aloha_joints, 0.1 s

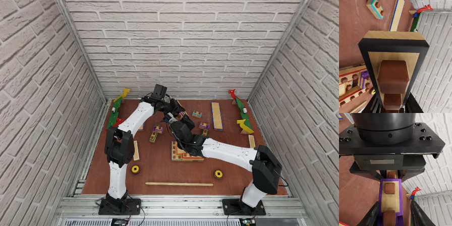R joints 56 98 72 -3 57 -33, 372 -12 250, 96 -7 -28, 20 -55 81, 45. L joints -24 118 108 -40 42 -56, 438 -5 230, 18 -80 -57, 20 -53 82, 31. Camera -118 65 903, 63 0 -78, 0 -100 0
[-0.413, 2.052, 1.887, -0.700, 0.724, -0.982, 0.33, 0.973, 1.715, 1.258, -0.048, 0.987, -0.578, 0.48]

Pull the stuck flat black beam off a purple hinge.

[-0.412, 2.049, 1.875, -0.702, 0.728, -0.982, 0.00, 0.964, 1.747, 1.261, -0.043, 0.977, -0.580, 0.50]
